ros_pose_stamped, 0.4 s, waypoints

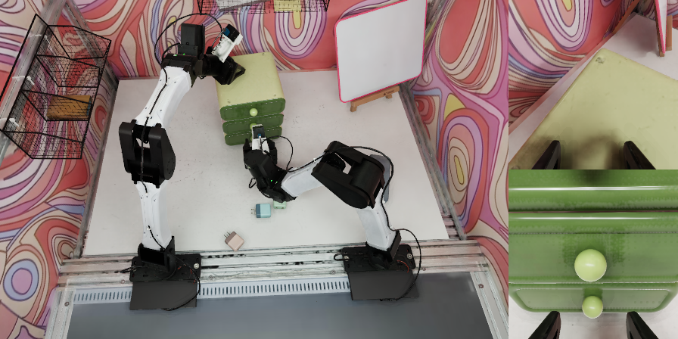R 375 28 82, 96 12 -27, 12 -99 -1, 52. L 542 80 244, 52 -65 -56, -78 -62 -1, 51. Camera -188 39 933, 47 0 -88, -4 -100 -2
right_pose: {position: {x: 0.3752, y: 0.0285, z: 0.0821}, orientation: {x: -0.795, y: -0.047, z: -0.603, w: 0.040}}
right_gripper: {position: 0.0516}
left_pose: {position: {x: 0.5425, y: 0.0796, z: 0.2444}, orientation: {x: 0.794, y: -0.386, z: 0.425, w: 0.200}}
left_gripper: {position: 0.0509}

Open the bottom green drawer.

right_pose: {position: {x: 0.3747, y: 0.0299, z: 0.0579}, orientation: {x: -0.800, y: -0.054, z: -0.596, w: 0.039}}
right_gripper: {position: 0.0509}
left_pose: {position: {x: 0.5409, y: 0.0805, z: 0.2347}, orientation: {x: 0.804, y: -0.381, z: 0.410, w: 0.202}}
left_gripper: {position: 0.0501}
